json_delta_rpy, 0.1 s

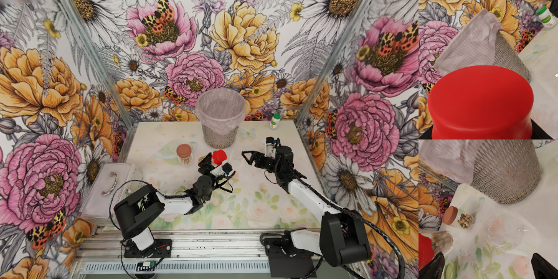R 361 -162 186, 68 62 -39, 25 -70 -67, 95. L 334 10 198, 97 -26 -2, -19 -67 -71, 70. Camera -109 30 909, 62 1 -78, -1 -100 -1

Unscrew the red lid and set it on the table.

{"right": {"position": {"x": -1.2, "y": 2.1, "z": 10.0}, "rotation": {"roll": 1.5, "pitch": 3.6, "yaw": -1.5}, "grip": 1.00}, "left": {"position": {"x": 0.7, "y": 0.7, "z": 1.4}, "rotation": {"roll": 0.0, "pitch": -0.1, "yaw": 0.1}, "grip": 0.59}}
